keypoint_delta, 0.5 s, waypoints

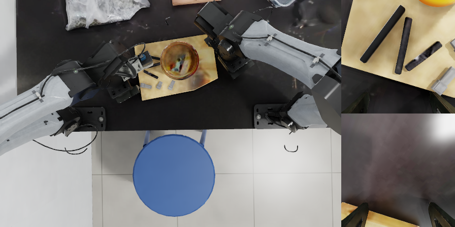R 116 858 167, 3 100 1, 59 -1 -81, 83. L -158 859 114, 32 94 15, 44 0 -90, 83. Camera 874, -5 100 1, 100 5 0

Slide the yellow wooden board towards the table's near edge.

R505500522496500492492500500 L543486475491509548417507472
